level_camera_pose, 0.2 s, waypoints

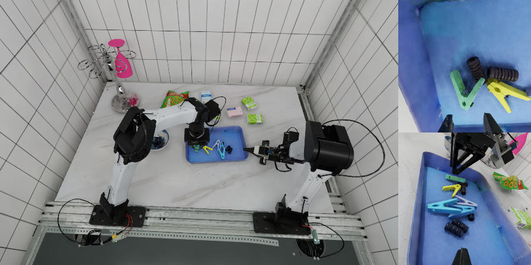R 199 782 452, -93 18 31, 19 -46 87, 0. L -14 787 477, -1 100 0, 100 1 0, 30. Camera 833, -1 82 57, 100 1 0
R550695363407518531519454587000 L497697369499600500600501500030

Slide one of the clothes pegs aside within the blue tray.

R550698363408523532519456588000 L496701369500600499600500499030
